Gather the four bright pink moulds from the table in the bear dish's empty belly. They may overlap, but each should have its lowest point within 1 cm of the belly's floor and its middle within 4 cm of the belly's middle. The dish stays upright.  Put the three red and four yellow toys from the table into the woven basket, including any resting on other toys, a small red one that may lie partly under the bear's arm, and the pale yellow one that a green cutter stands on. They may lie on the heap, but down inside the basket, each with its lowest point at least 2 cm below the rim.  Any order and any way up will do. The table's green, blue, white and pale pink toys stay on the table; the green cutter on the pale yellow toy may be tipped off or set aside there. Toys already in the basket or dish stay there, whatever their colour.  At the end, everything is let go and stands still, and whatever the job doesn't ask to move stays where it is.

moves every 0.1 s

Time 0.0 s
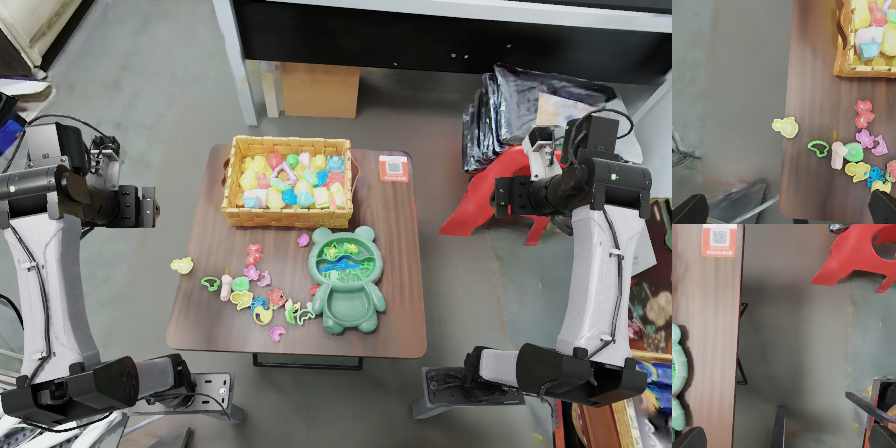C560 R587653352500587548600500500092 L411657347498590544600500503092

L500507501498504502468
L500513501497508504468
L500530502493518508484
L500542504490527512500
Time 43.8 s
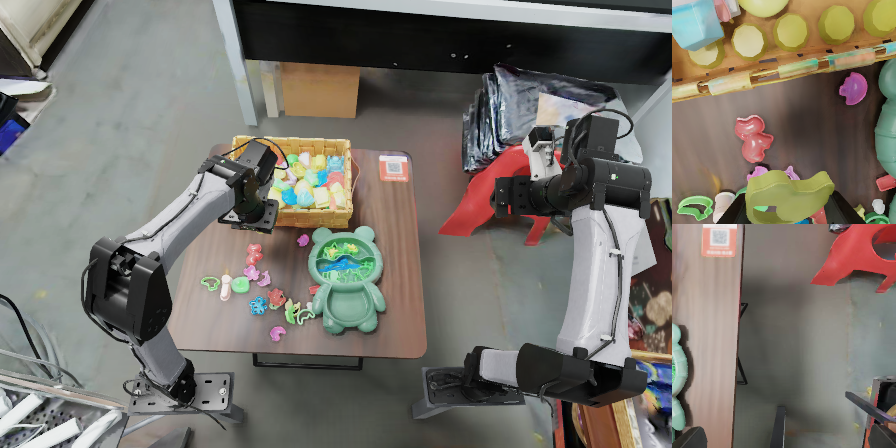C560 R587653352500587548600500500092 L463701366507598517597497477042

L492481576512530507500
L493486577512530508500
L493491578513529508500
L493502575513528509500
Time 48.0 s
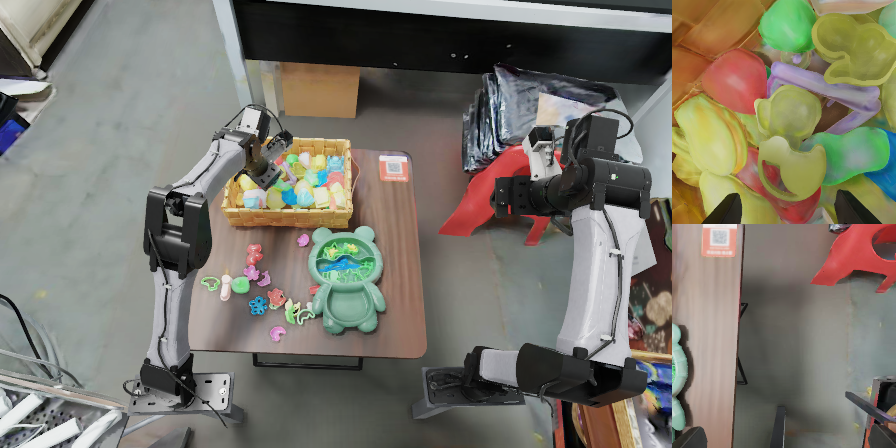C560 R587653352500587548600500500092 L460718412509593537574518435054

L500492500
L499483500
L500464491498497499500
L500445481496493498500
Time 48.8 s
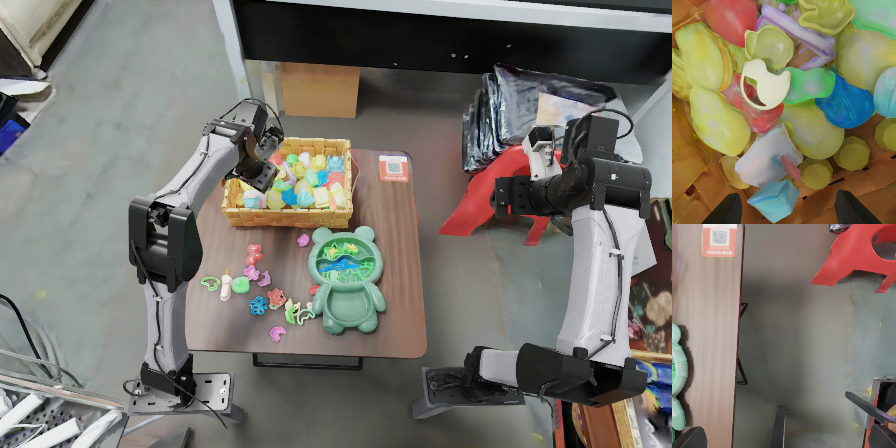C560 R587653352500587548600500500092 L459705394507596526588506452054

L503475398483458495500
L500487399482456496500
L498497401483454498500
L497503403484454500500
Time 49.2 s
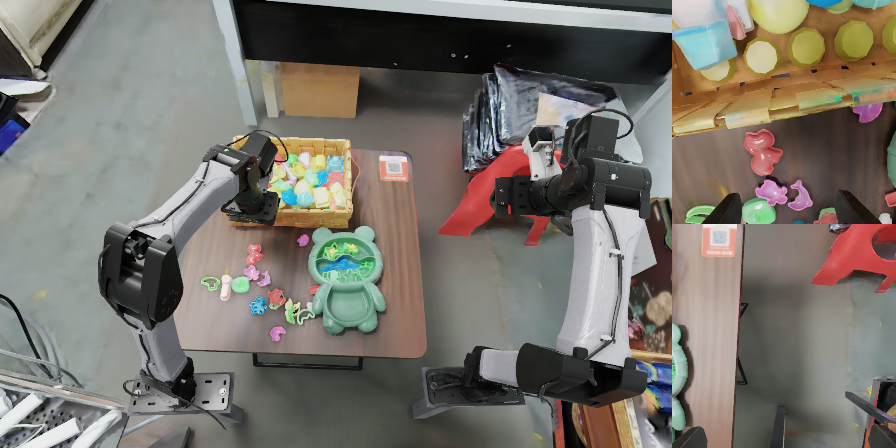C560 R587653352500587548600500500092 L461704364504599510599498487054

L498514415486458501500
L498523426489462502500
L498529451493471501500
L500530473498480500500
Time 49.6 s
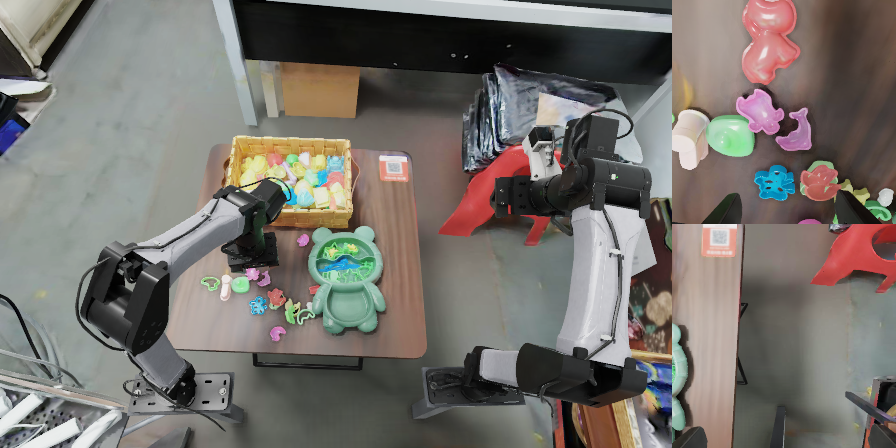C560 R587653352500587548600500500092 L460716342497600496598504518054

L504518492502487498500
L506508499503492497500
L506500499503495497500
L504498497501497498500
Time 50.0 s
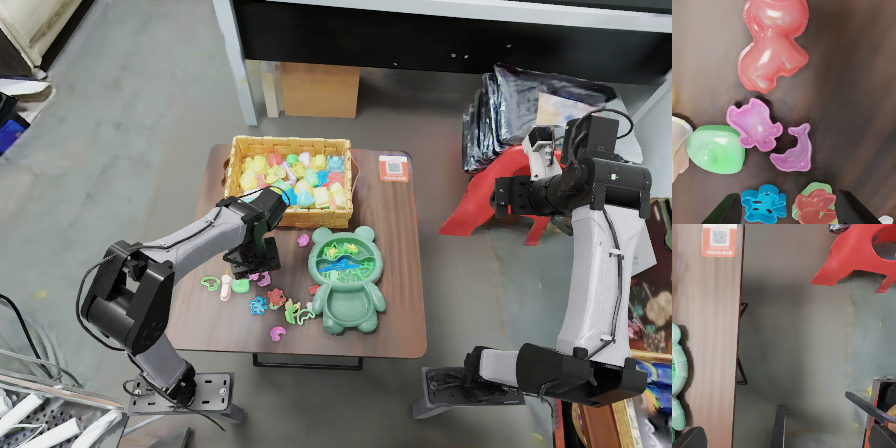C560 R587653352500587548600500500092 L460720343499600499597501525054

L502497493
L502495493
L501495492
L501495491
L501495491
L501495491
L501495491
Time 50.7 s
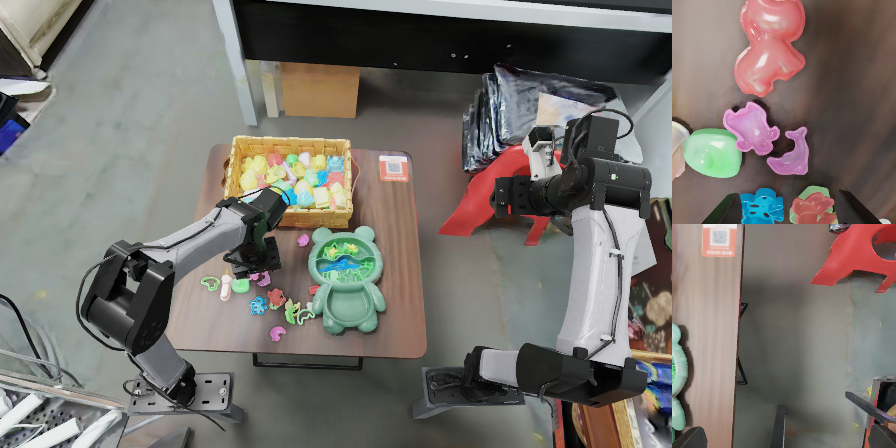C560 R587653352500587548600500500092 L461720343500600500597500525054

L501495491
L501495492
L499495492
L498495493
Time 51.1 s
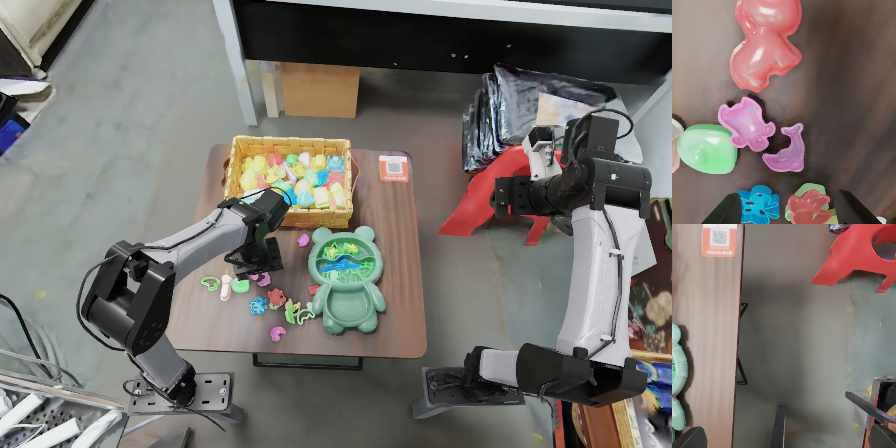C560 R587653352500587548600500500092 L462720343500600500596500527054

L497495494
L497495494
L497495494
L497495494
L497495494
L497495494
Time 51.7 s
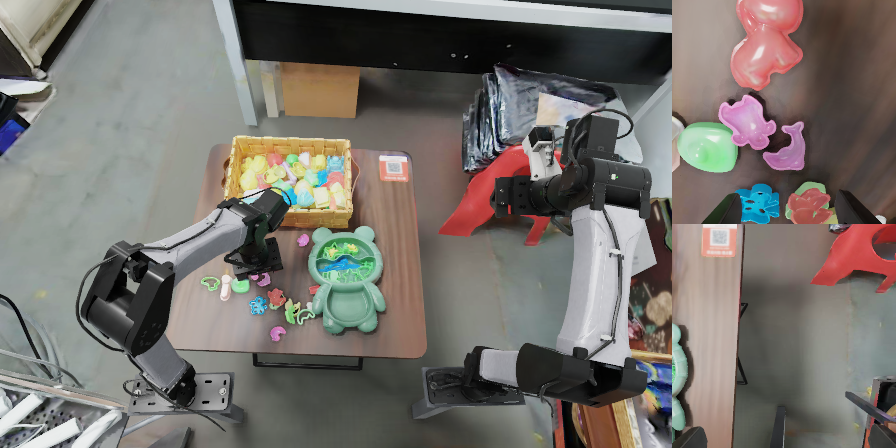C560 R587653352500587548600500500092 L461720342500600500596500527054

L497496495
L498498496
L499500497
L499500498
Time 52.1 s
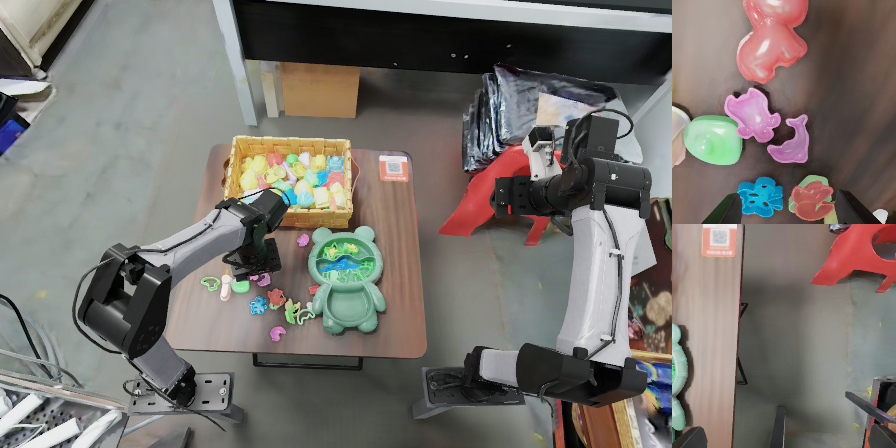C560 R587653352500587548600500500092 L461719341500600499596500527054

hold
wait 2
L500506500500499500491
L500512500500498500491
L501521500500496500495
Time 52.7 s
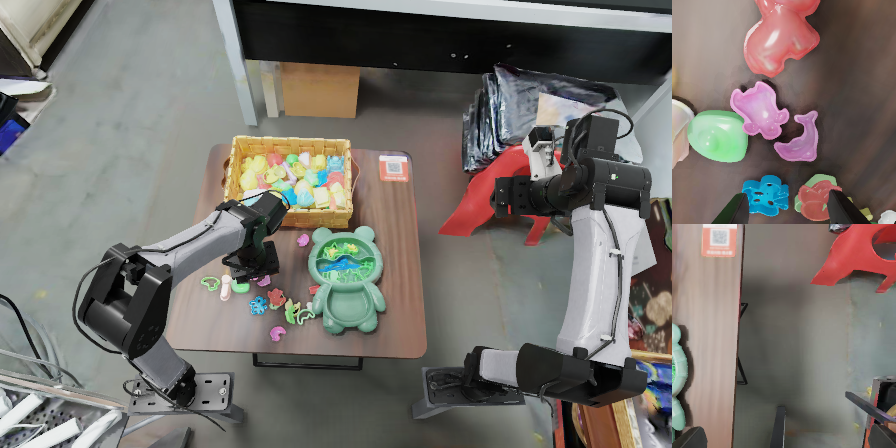C560 R587653352500587548600500500092 L460721339499600497596502528046

L505527503501495499500
L507528507502496499500
L507530509502497499500
L506526509502498499500
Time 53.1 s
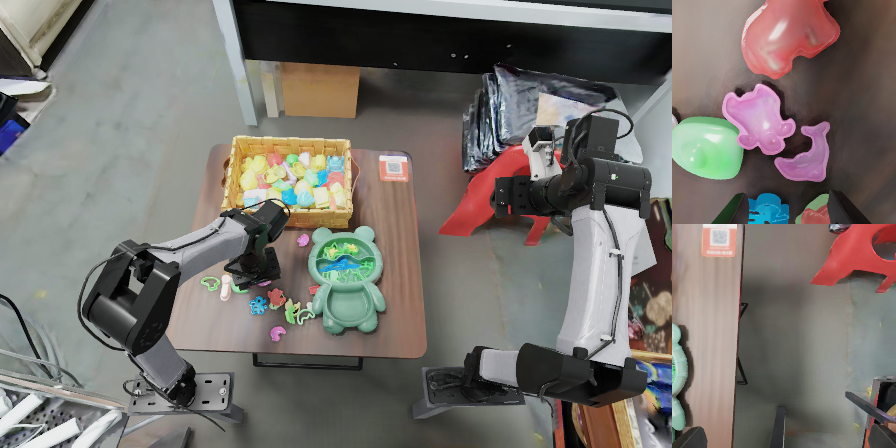C560 R587653352500587548600500500092 L460727339499600497595502531046

L505522508
L505516508
L505512508
L505511507
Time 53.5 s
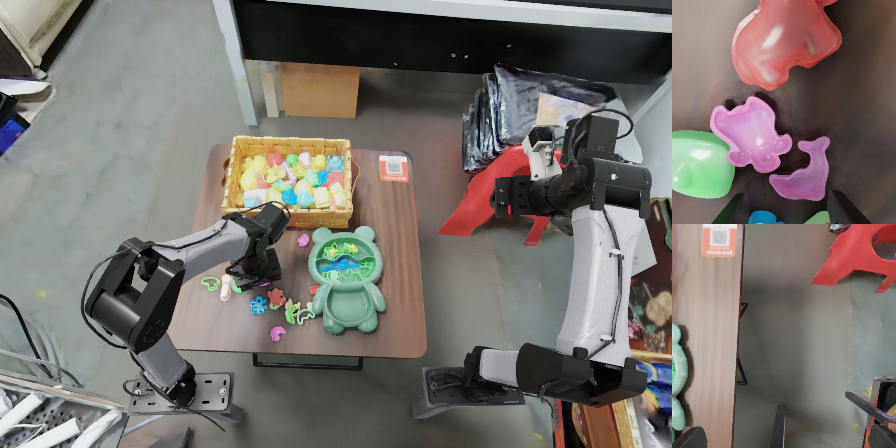C560 R587653352500587548600500500092 L460729339500600498595501532046

L504510506
L503510505
L503510505
L503510505
L503510505
L503510505
L503510505
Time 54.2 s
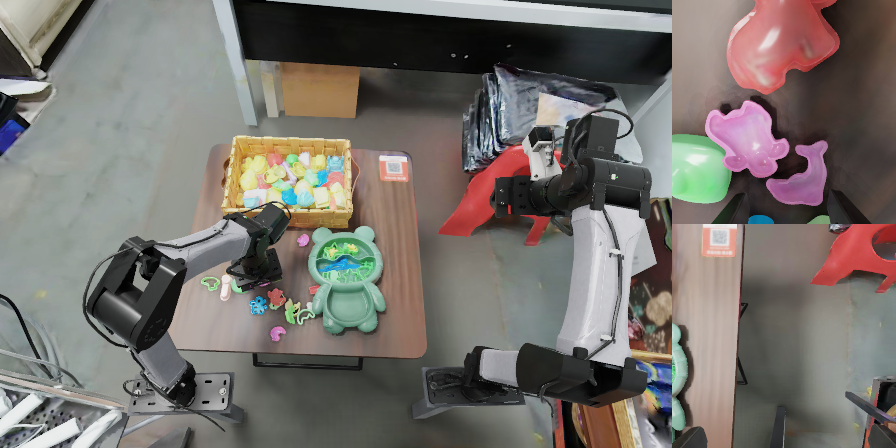C560 R587653352500587548600500500092 L461730340500600498595501532046

L503508504
L502504504
L502501503
L501500502
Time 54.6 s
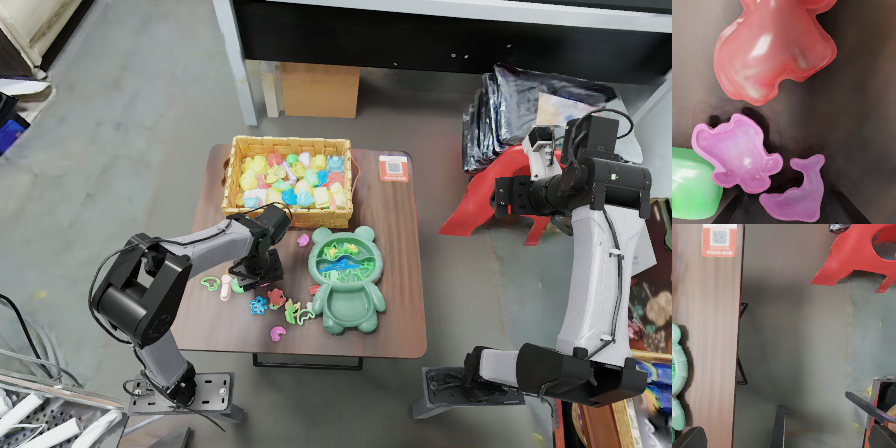C560 R587653352500587548600500500092 L461731340500600498595501532046

hold
L500500501500500500495
L500500501500500500495
L500500501500500500494
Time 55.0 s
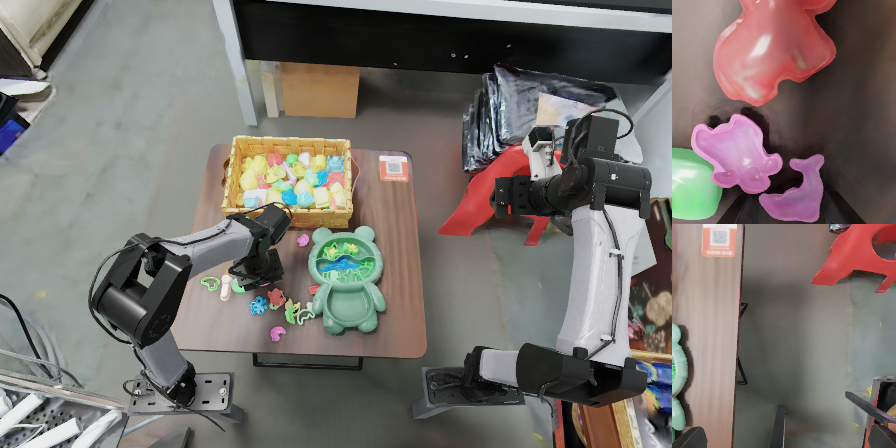C560 R587653352500587548600500500092 L461731340500600498595501532041

L500500501500500500494
L500500501500500500494
L500500501500500500494
L500500501500500500494
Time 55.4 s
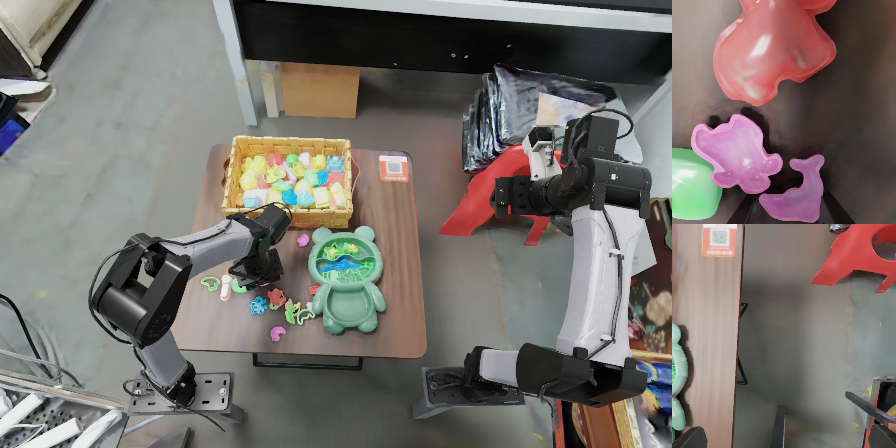C560 R587653352500587548600500500092 L461732340500600498595501532032

L500500501500500500494
L500500501500500500494
L500500501501500500494
L501500501501500500495
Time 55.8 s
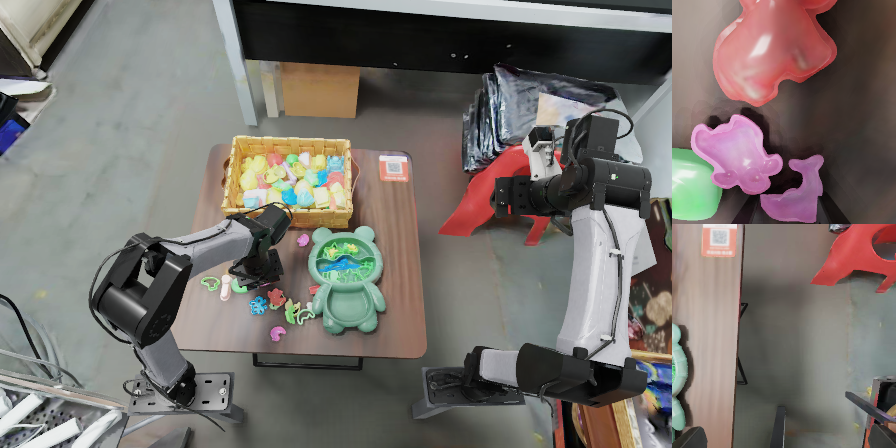C560 R587653352500587548600500500092 L461732340500600498595501532030

L500500501501500500495
L500500501500500500507
hold
hold
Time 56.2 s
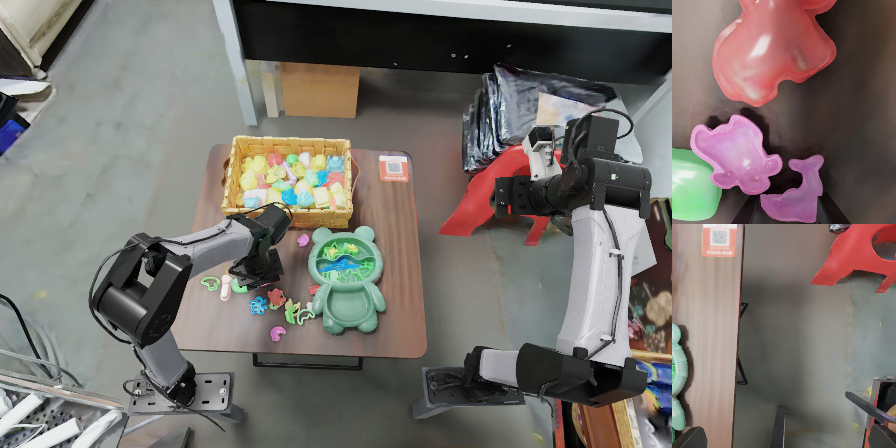C560 R587653352500587548600500500092 L461732340500600498595501532030

hold
L500492501
L500483501
L502462500500502500500
L503443498500504500500
L516437490500520500500
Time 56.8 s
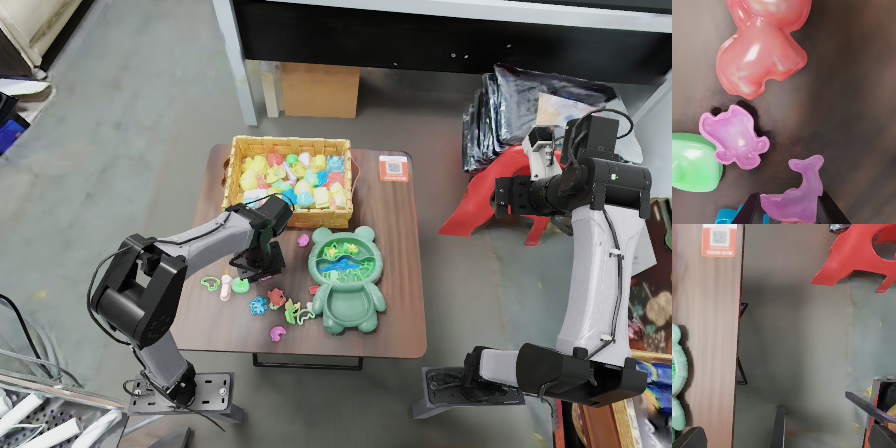C560 R587653352500587548600500500092 L463723343500600499595500531030

L527438481500536500500
L536455472499549501500
L536470469498555503500
L535482471498557503500
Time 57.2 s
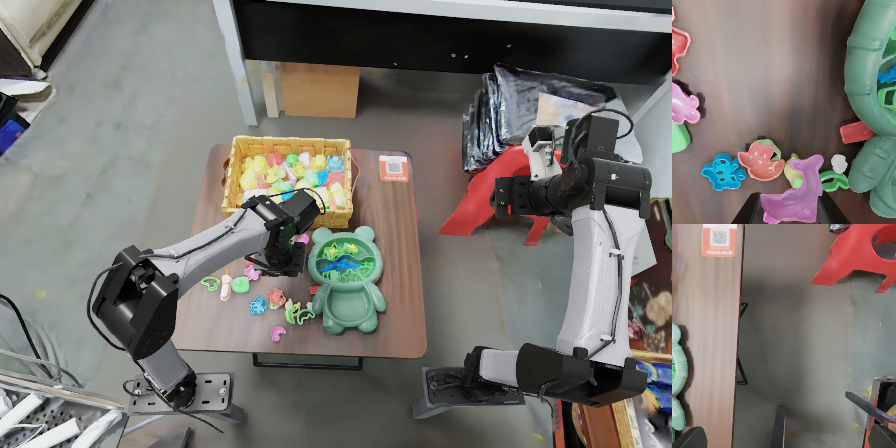C560 R587653352500587548600500500092 L478710337502600501599498486030

L536490474498559503500
L538498477498560504500
L539502478498560503500
L540506479499561502500
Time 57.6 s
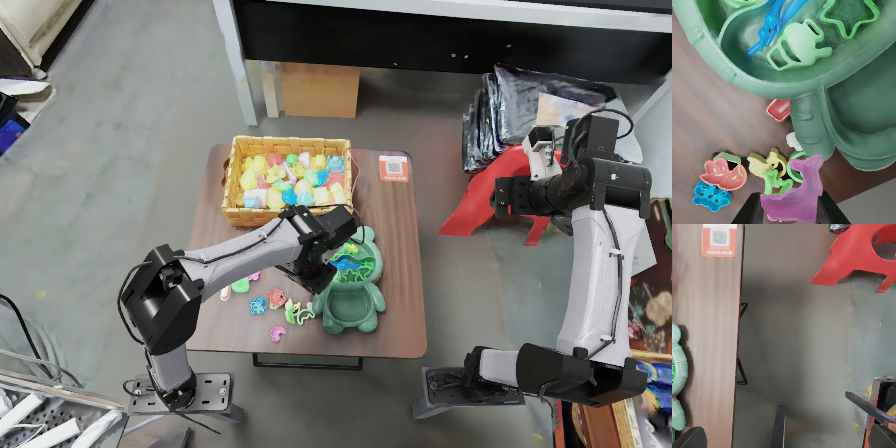C560 R587653352500587548600500500092 L492711330500600500575500434030

L540510480500561502500
L536522482500556501500
L534534486500551500500
L523539494501535499500
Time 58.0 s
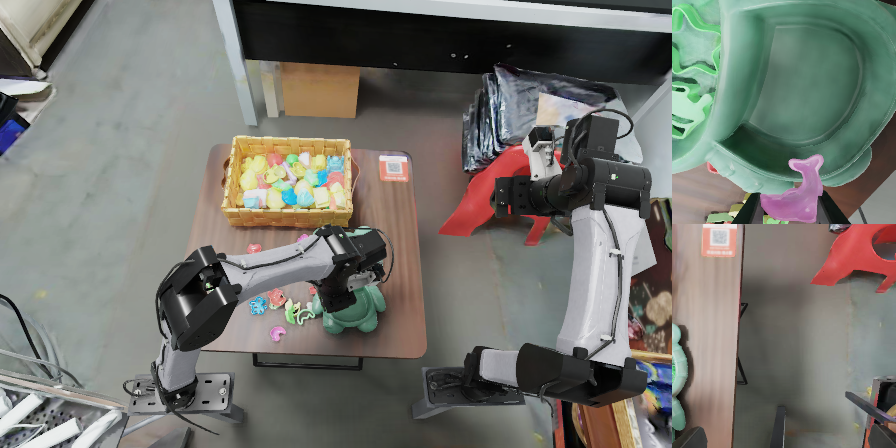C560 R587653352500587548600500500092 L503720324497600498532499405030

L516539500502522498500
L508528502502512497500
L504519502502507498500
L504510502502505498500
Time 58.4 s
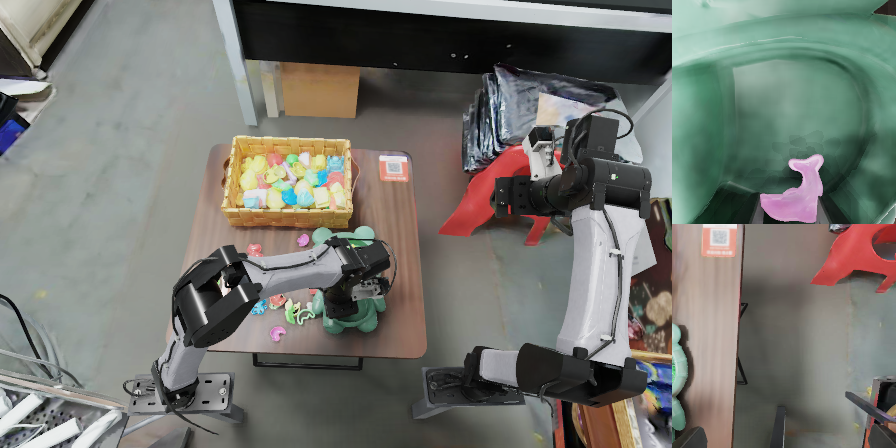C560 R587653352500587548600500500092 L506728324498600499521499402030

L503505501501504499500
L500504500501504500500
L498504499500503501500
L498503499501503500500
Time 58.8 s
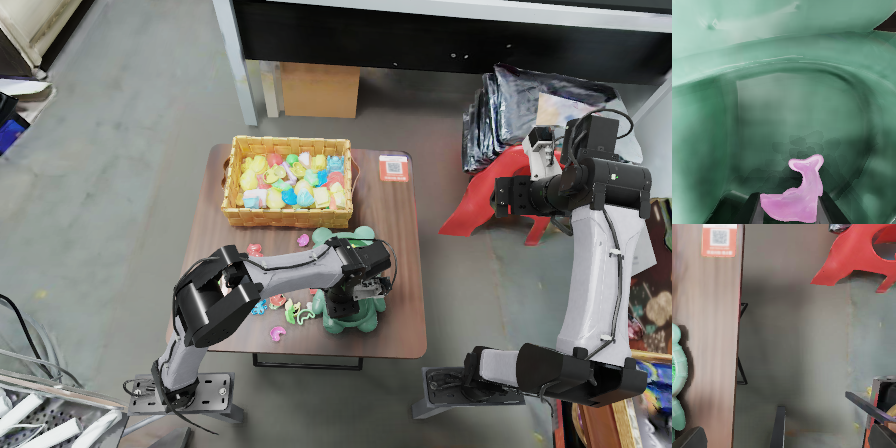C560 R587653352500587548600500500092 L507729324499600500520500402030

L498503498500503501500
L498503498500503501500
L498502498500503501500
L498502498500503501500
L498502498500503501500
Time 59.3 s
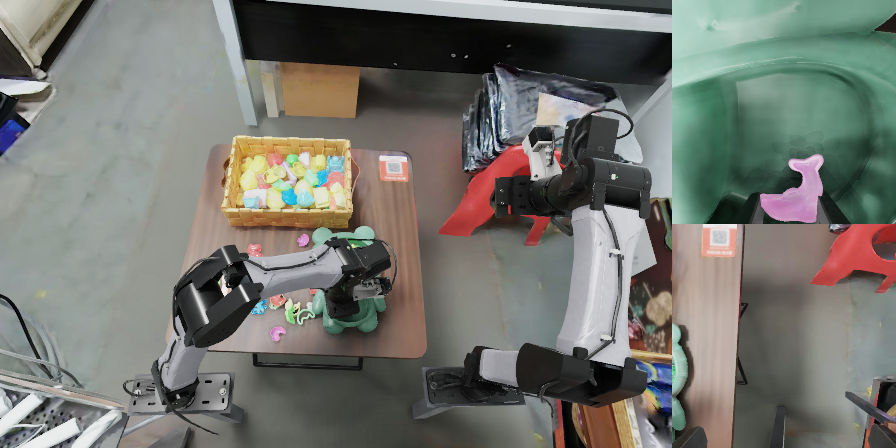C560 R587653352500587548600500500092 L507729324499600500520500402030

L498502498500503501500
L498502498
L498502498
L498502499
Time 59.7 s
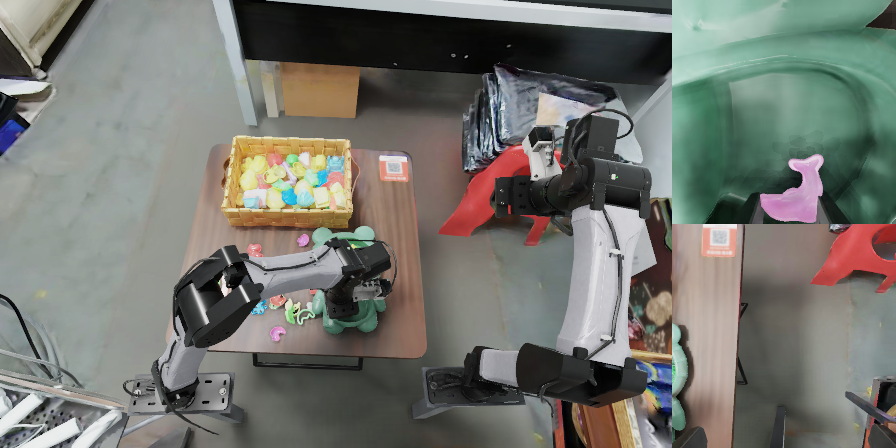C560 R587653352500587548600500500092 L506729324499600500518500402030

L498502500
hold
L499501500500500500514
L499501501501500500508
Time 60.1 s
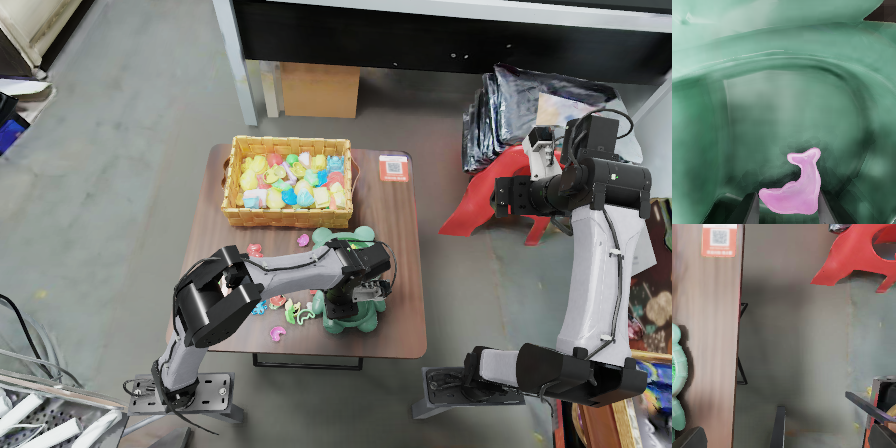C560 R587653352500587548600500500092 L506730324499600499517500401038

L500500501
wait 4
L500490501
L500481501
L492461497
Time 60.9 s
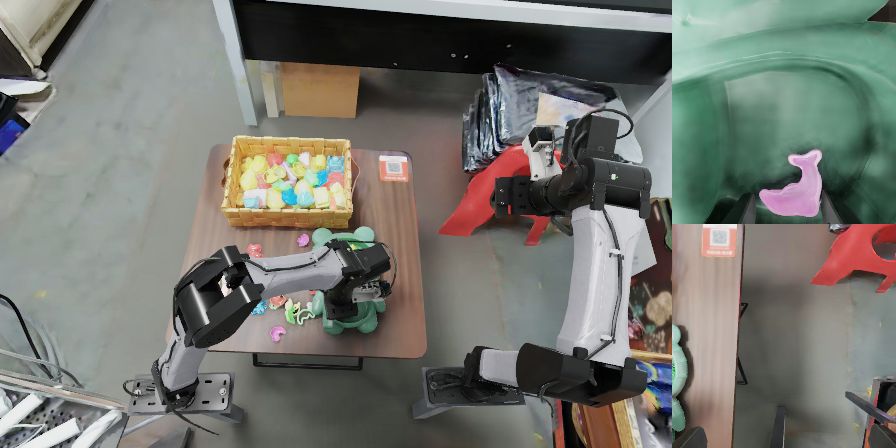C560 R587653352500587548600500500092 L506730323498600499517499401038

L485441494
L459440483501502499500
L437446474501503498500
L420467467500504499500
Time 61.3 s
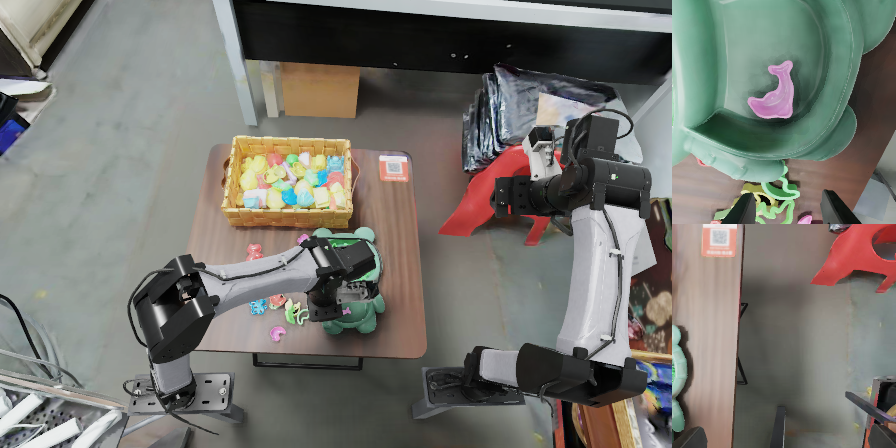C560 R587653352500587548600500500092 L494716317500600500514500401038

L418486467499505501500
L435501476500504501500
L451509484
L475508493
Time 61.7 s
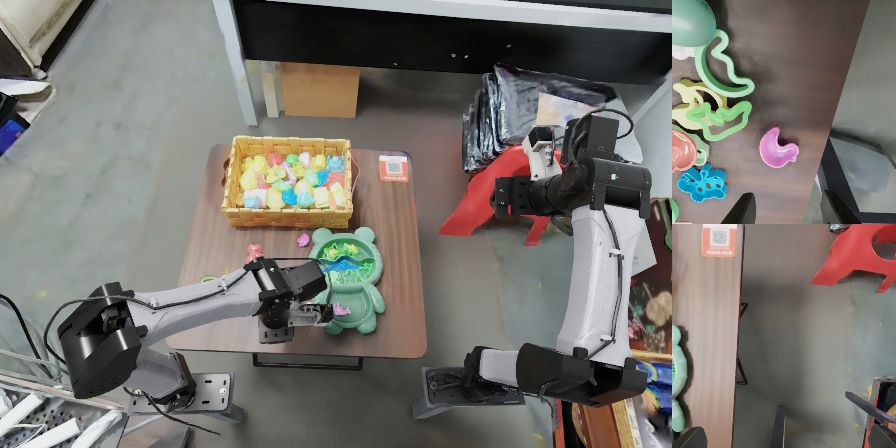C560 R587653352500587548600500500092 L472718307495600498510498400038

L491506501502501496500
L503500506503500495500
L504496507503499495500
L503494506503499496500
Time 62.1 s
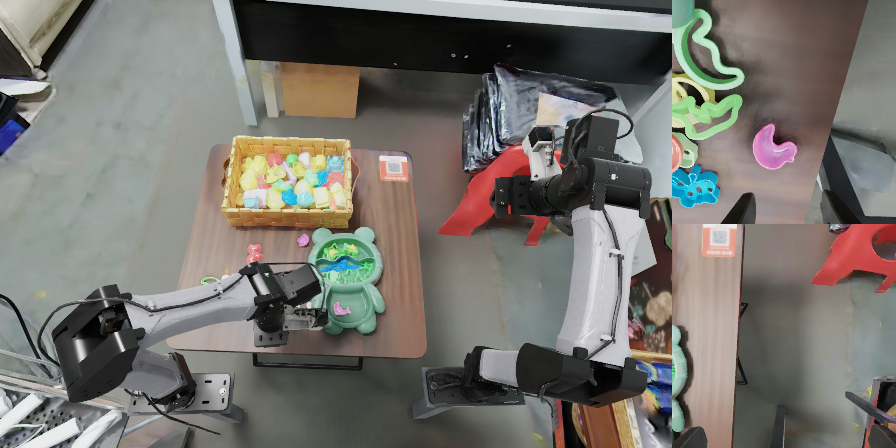C560 R587653352500587548600500500092 L471720307496600498508498400038

L502494505502499496500
L501494505502499497500
L501494504502499497500
L500494504502498497500
L500494504502498497500
L500494504502498497500
L500494504502498497500
L500494504502498497500
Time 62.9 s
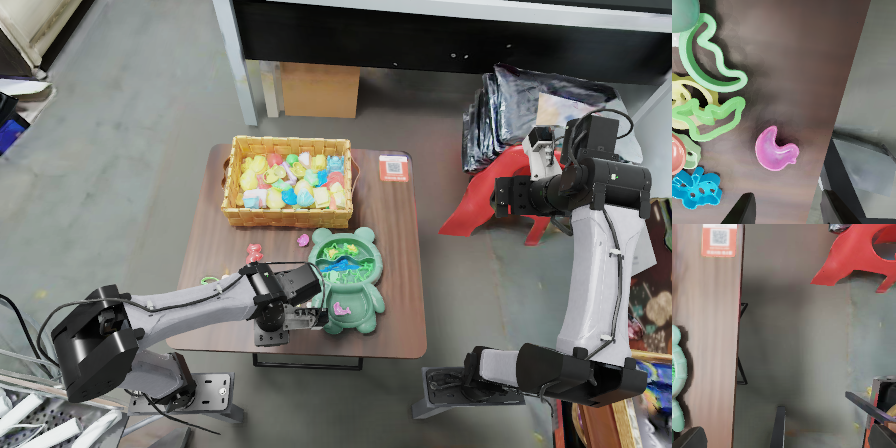C560 R587653352500587548600500500092 L471720307497600499508499400038

L500495503501499498500
L501496502
L500498501
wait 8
L500505501500500499508
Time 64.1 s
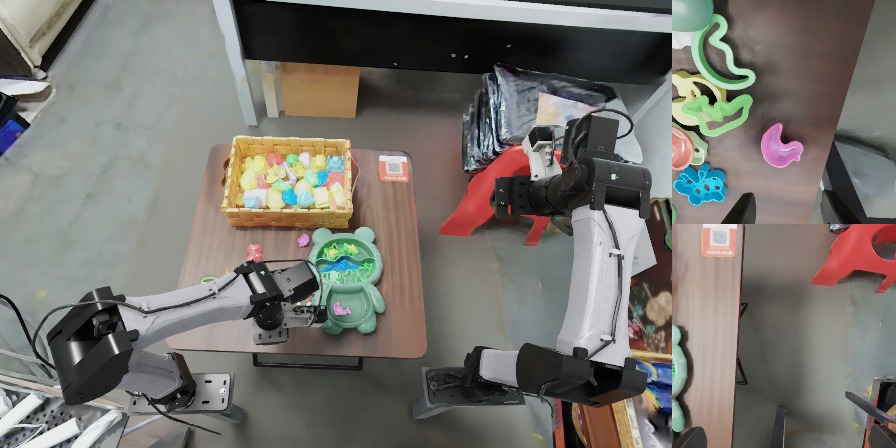C560 R587653352500587548600500500092 L471719308499600499509500400040

L500511502500500499508
L499520502501500500505
L498529502
L499531502
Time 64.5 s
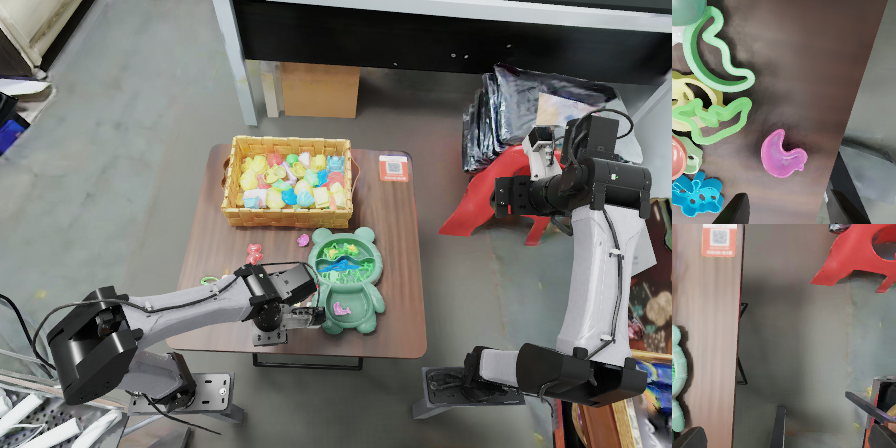C560 R587653352500587548600500500092 L470723308499600500509500400045

L501531503
L503525503
L503520503
L502514502
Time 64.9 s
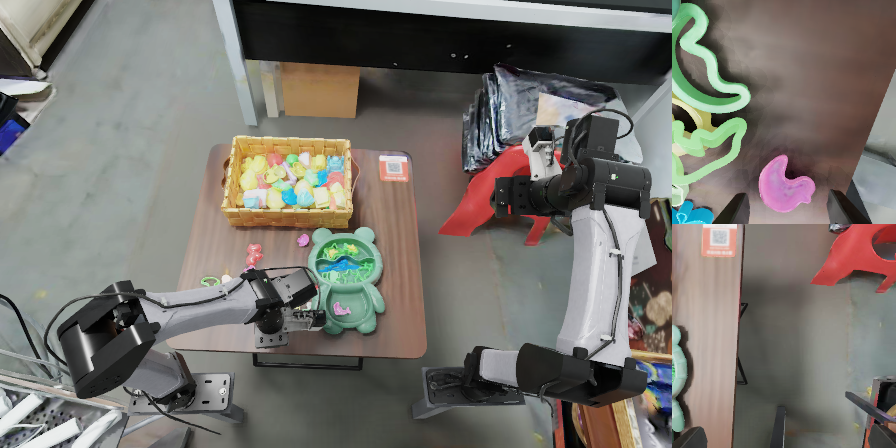C560 R587653352500587548600500500092 L471729309500600500509500400045

L500512501
L498510500
L497510499
L496510499
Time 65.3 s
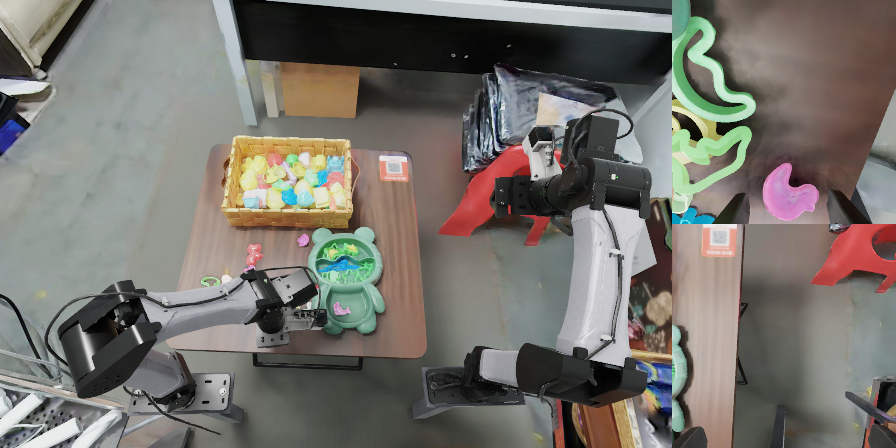C560 R587653352500587548600500500092 L472729309501600501509501400045

L496510499
L496510498
L496510498
L496510498
L496510498
L496510498
L496507499
L498504500
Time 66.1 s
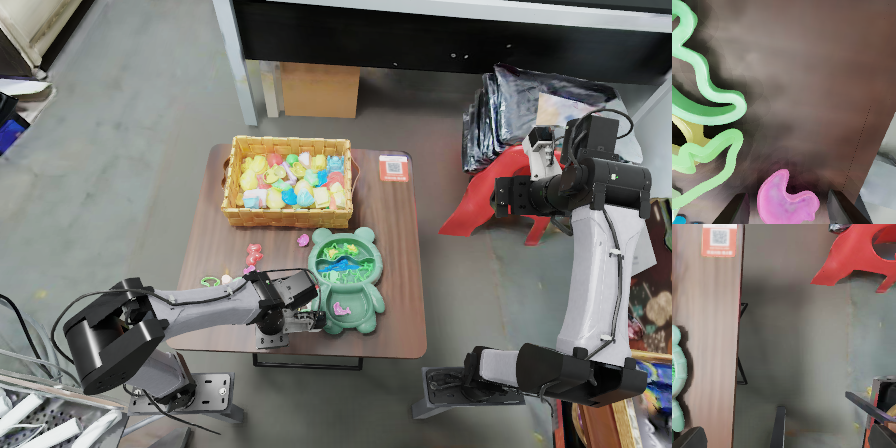C560 R587653352500587548600500500092 L471731309499600500509500400045

hold
L500501500500500500495
L499501500500500500495
L499501500500500500494
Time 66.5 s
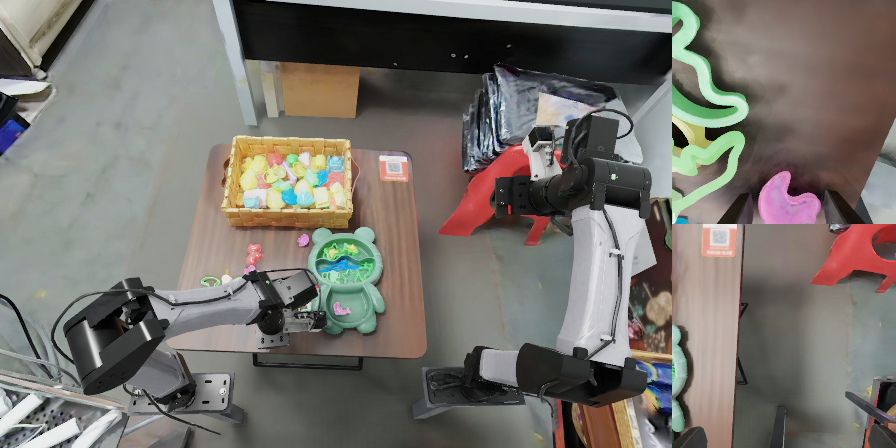C560 R587653352500587548600500500092 L471731309499600500509500400041

L499500500500500500494
L500500500500500500494
L500500500500500500494
L500500500500500500494
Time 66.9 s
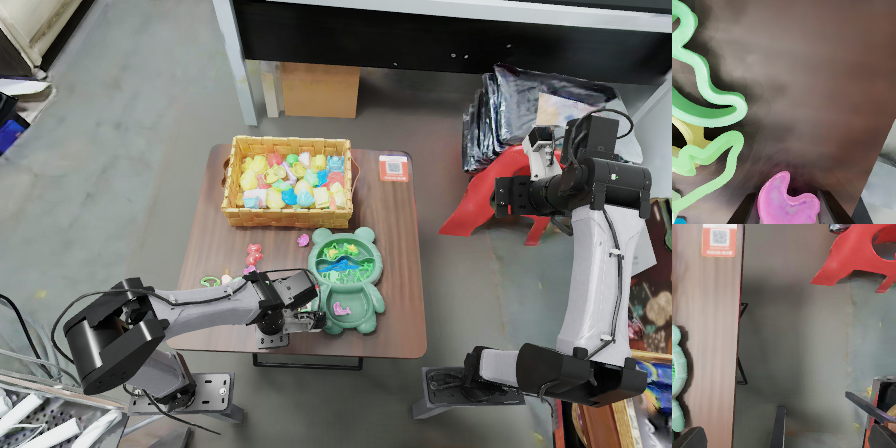C560 R587653352500587548600500500092 L471731309499600500509500400032

L500500500500500500494
L500500500500500500494
L500500500500500500494
L500500500500500500495
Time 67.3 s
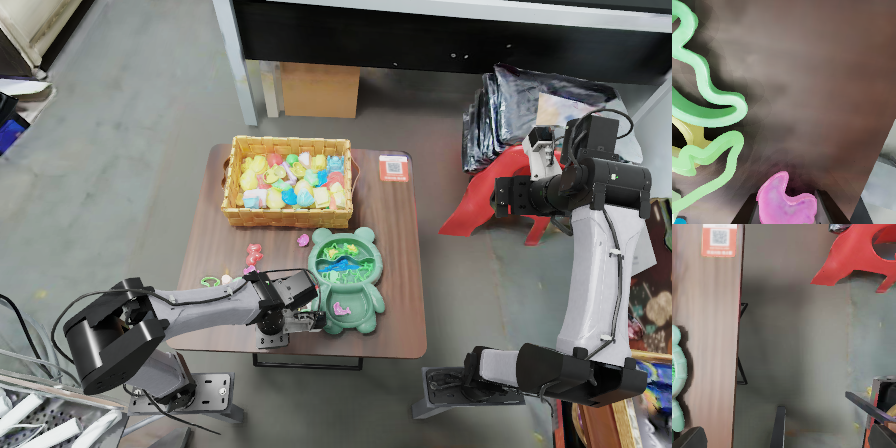C560 R587653352500587548600500500092 L471731309499600500509500400030

L500500500500500500507
hold
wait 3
L500491500
L500483500
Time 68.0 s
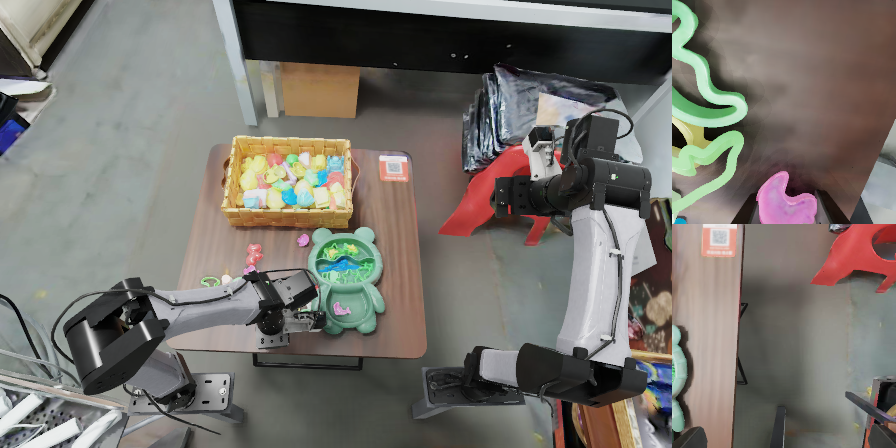C560 R587653352500587548600500500092 L471731309499600500509500400030

L503461501500495500500
L508440502500491500500
L525437506501474499500
L534448505499458500500
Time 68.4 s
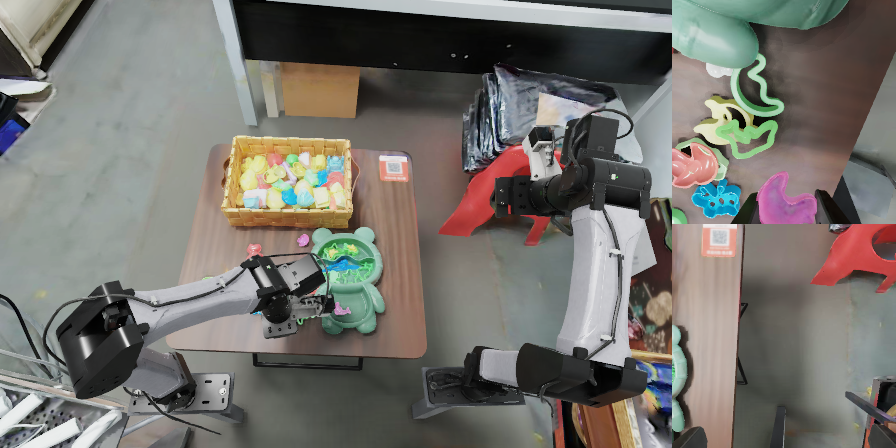C560 R587653352500587548600500500092 L478717313503600503521502402030

L537469502497445503500
L539485500495439505500
L541493500495435504500
L543494503497433503500
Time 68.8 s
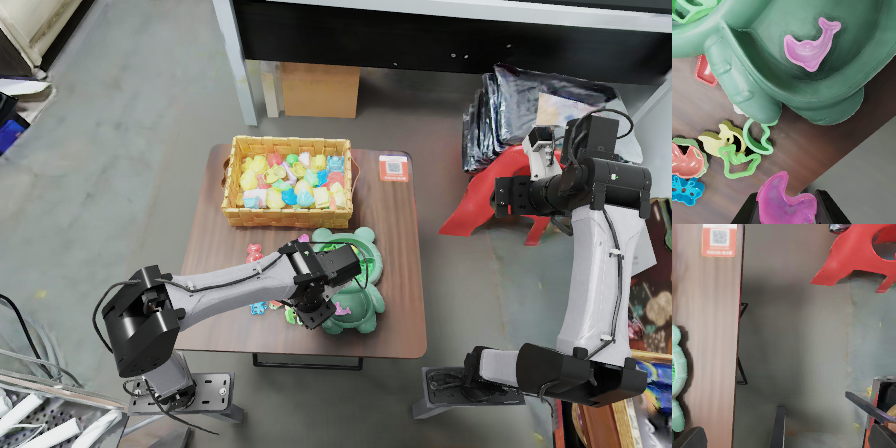C560 R587653352500587548600500500092 L493712315501600501568500427030

L545498505498432501500
L547503505498432501500
L542518504498437502500
L538531502498442502500
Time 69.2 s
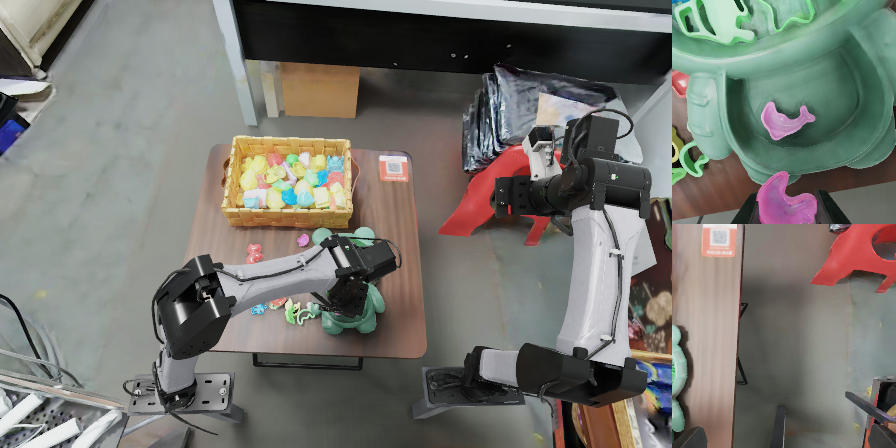C560 R587653352500587548600500500092 L508717319500600499598500479030

L523538499498459502500
L516539499500473499500
L512525500501485497500
L508518499501491498500
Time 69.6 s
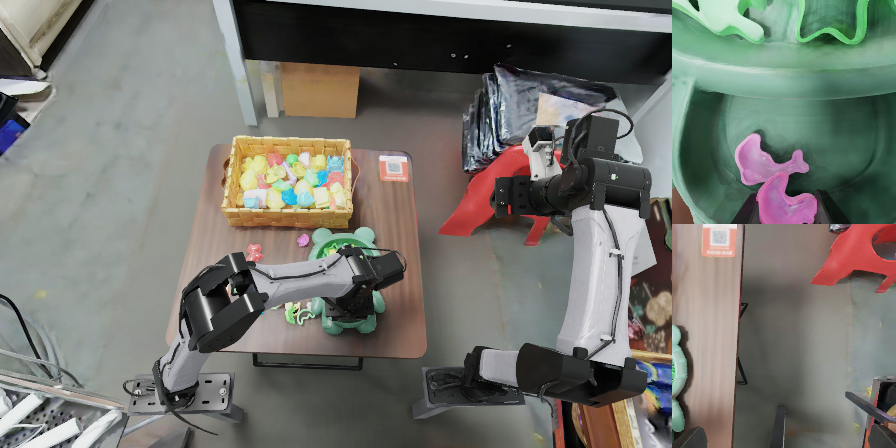C560 R587653352500587548600500500092 L511727319498600499600502505030

L507511498500495498500
L505507497500496499500
L502506496
L502504495
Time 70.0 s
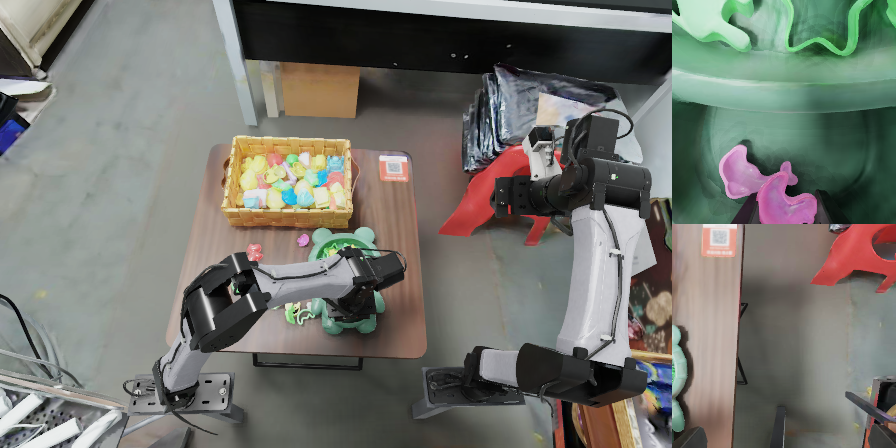C560 R587653352500587548600500500092 L513729320501600500600499507030

L501504495
L500504495
L500504495
L500504495
L500504495
L500504495
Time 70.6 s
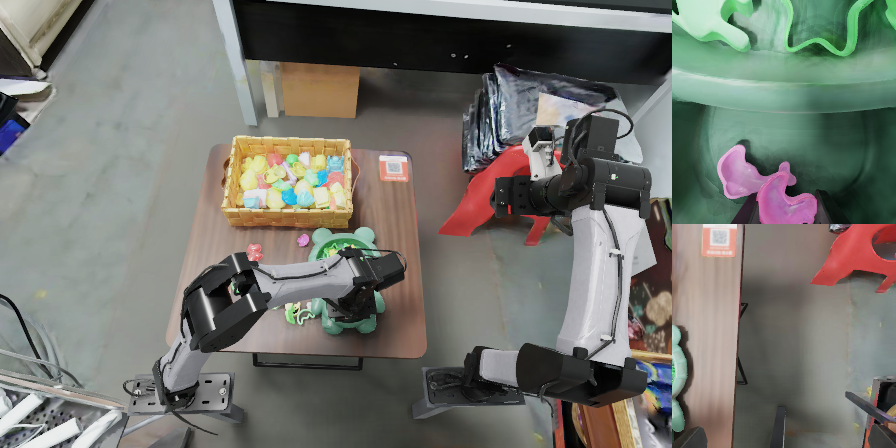C560 R587653352500587548600500500092 L513729320501600500600499508030

L500504495
L499503496
L499502498
hold
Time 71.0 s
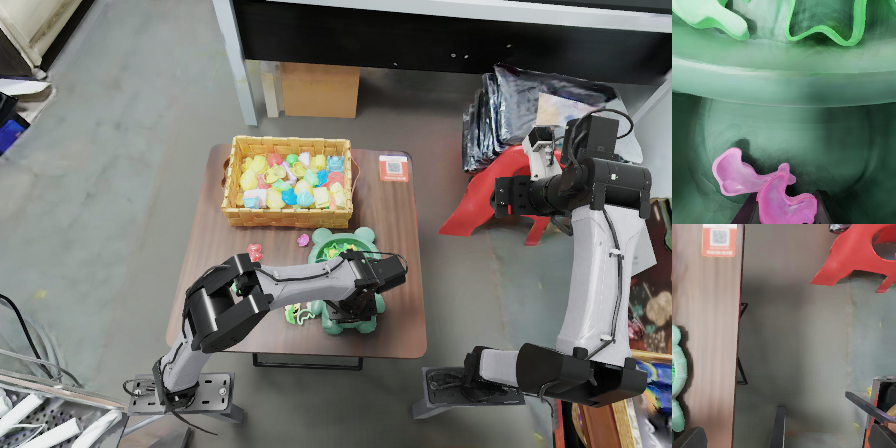C560 R587653352500587548600500500092 L513729319500600499600500509030

hold
L499501499499500501514
L499501499499500501508
hold
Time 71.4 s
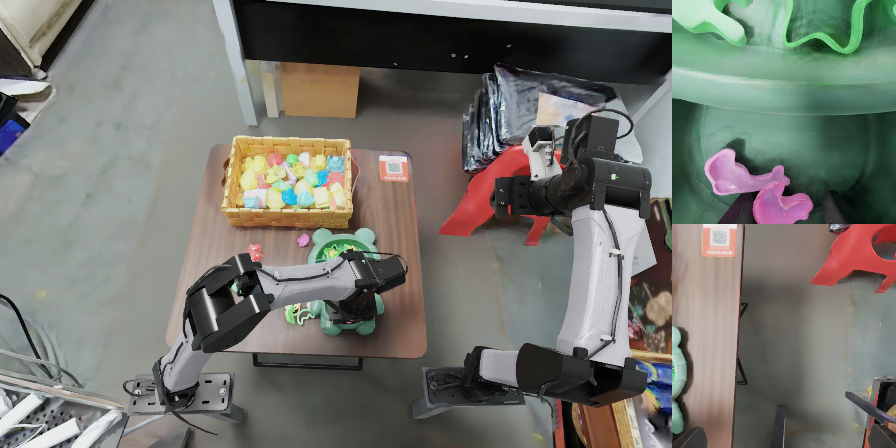C560 R587653352500587548600500500092 L513730319500600499600501509040

hold
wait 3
L500491499
L500483499
L498463502500502499500
